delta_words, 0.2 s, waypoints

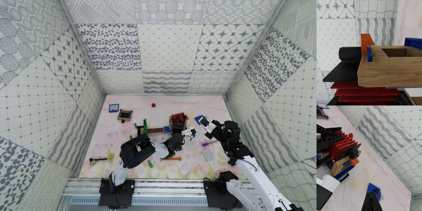R 269 666 399, -42 38 82, 63 -53 57, 0. L 127 730 450, 11 1 99, -1 100 -1, 57. Camera 906, 0 78 62, 100 0 0

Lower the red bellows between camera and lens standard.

R right 0 L down 4 tipaway 0 close 41
